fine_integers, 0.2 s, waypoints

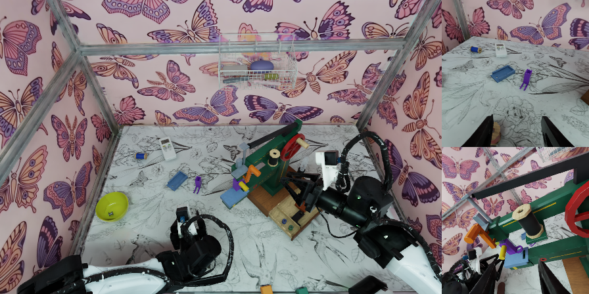R 250 -97 313, 63 77 -11, 61 -58 -54, 44. L 235 182 125, 95 15 -27, 17 -98 7, 53. Camera -108 70 880, 64 1 -77, 0 -100 -2
25038,-9748,31298,-18300,-2903,-12348,4440,23528,18196,12482,-24440,-2755,-18685,5318

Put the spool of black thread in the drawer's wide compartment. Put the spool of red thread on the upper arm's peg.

25077,-10295,31825,-18894,-4123,-13746,4522,23980,21145,9305,-22811,-4446,-17638,5372
